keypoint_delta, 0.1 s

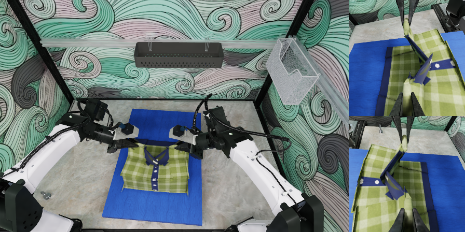R 18 632 384, -79 59 18, 11 -14 98, 11. L -139 635 395, 82 56 3, -6 14 -99, 11. Camera 885, 1 77 64, 100 -1 0

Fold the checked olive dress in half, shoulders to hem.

R504522526495493482491502460 L500522526502490483501500461
